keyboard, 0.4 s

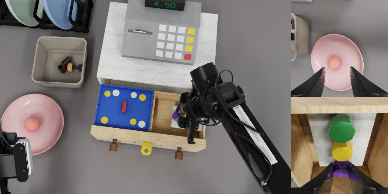R 106 787 170, -37 93 4, -13 -1 -99, 22. L -293 706 74, 20 90 40, 5 40 -92, 32. Camera 907, 2 96 28, 100 -2 0

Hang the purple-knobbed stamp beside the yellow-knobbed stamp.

R> f1 w1 z11 L> x1
